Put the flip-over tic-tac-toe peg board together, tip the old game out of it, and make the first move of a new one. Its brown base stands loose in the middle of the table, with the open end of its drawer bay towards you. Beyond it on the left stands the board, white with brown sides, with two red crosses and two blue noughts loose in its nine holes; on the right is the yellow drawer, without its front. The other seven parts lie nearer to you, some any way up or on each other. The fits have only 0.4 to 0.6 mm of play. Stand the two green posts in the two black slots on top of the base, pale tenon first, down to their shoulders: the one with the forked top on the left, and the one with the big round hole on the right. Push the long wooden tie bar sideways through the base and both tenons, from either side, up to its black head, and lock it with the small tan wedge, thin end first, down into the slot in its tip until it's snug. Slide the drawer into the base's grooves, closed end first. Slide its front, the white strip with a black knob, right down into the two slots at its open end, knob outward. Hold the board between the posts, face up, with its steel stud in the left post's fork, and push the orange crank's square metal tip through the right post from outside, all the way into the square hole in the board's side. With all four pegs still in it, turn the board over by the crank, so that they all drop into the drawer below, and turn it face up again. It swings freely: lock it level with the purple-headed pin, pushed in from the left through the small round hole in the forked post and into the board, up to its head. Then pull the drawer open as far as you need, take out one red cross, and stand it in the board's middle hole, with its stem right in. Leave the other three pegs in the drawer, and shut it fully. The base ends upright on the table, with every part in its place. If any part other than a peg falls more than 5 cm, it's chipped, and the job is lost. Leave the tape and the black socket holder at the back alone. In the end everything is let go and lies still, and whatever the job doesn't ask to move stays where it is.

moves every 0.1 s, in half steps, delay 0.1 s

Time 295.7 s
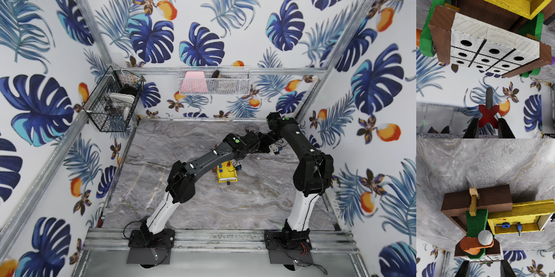C551 R559688386447585505486497401030 L521677388481568571410515460019

L515538513487512509490
L513540513488510507490
L513538511488508505490
L511536509488506503490
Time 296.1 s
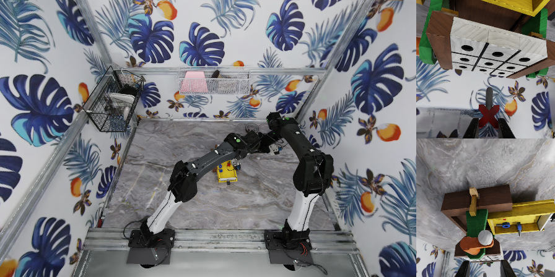C551 R559688386447585505486497401030 L522678389481568571407510465019

L508534504488504501490
L506532502488504501490
L504532500488504501490
L506532500488502501490
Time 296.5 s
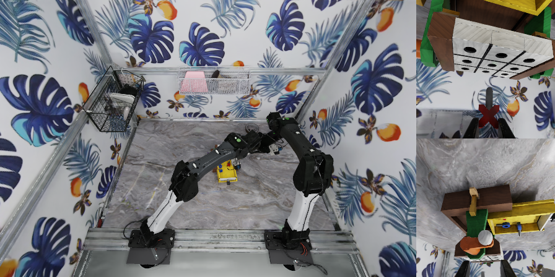C551 R559688386447585505486497401030 L523678390481568570407509466019

L504530500490502499490
L504522500494502500490
L500510498
L500504498
